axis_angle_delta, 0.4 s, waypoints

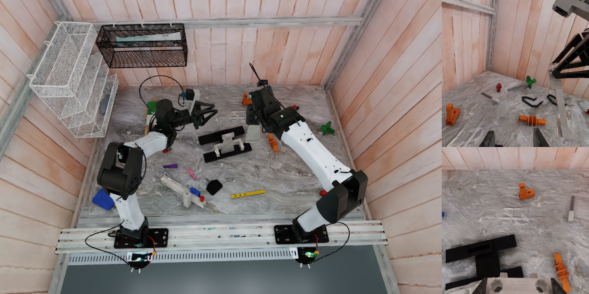R 391 -141 266, 72 6 -70, 3 -100 -6, 50. L 425 19 245, 29 -96 2, -94 -28 17, 32. Camera -148 -5 966, 49 0 -87, -2 -100 -1

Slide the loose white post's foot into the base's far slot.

right position: 3.0 7.8 7.3; rotation: -0.21 -0.94 0.27 22.6; gripper: 0.8
left position: -2.3 -0.9 -0.3; rotation: -0.20 -0.71 -0.67 10.1; gripper: 3.0
